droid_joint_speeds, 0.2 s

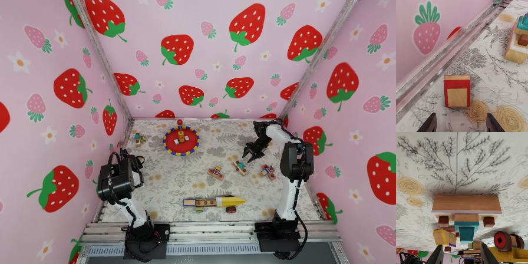R joints 2 122 96 -78 -26 58, 350 -215 85, -23 42 -88, -86 -51 -2, 37. L joints 20 105 27 47 -13 -7, 365 475 36, 71 49 -51, 57 -82 0, 49. Camera -114 86 904, 63 -2 -78, -2 -100 2

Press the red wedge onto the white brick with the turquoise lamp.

[0.01, 0.00, 0.02, -0.02, 0.01, -0.01, 0.60, 0.00, 0.00, 0.00, 0.00, 0.00, 0.00, 0.46]
